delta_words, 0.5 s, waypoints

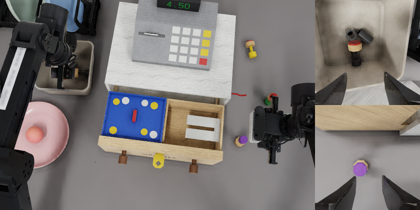R 277 809 156, -34 94 7, 13 -3 99, 33. L -227 784 352, 2 97 25, 4 -25 97, 45. Camera 907, 2 96 28, 100 -2 0

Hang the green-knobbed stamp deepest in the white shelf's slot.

R right 45 down 1 away 50 tipnear 2 cw 4 tipright 2 open 11 L right 0 open 1
